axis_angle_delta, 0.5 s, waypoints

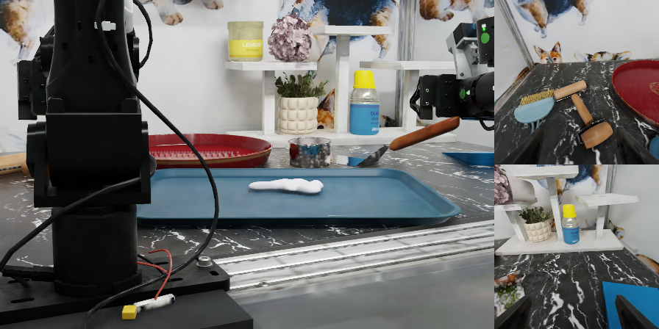R 336 -330 103, 96 -21 -19, -22 -97 -5, 91. L 357 275 122, 96 10 -24, 8 -99 -8, 77. Camera -454 385 187, 89 -41 -18, -42 -91 0

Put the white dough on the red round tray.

left position: -6.3 -13.0 0.4; rotation: -0.49 0.76 0.43 38.0; gripper: 7.6
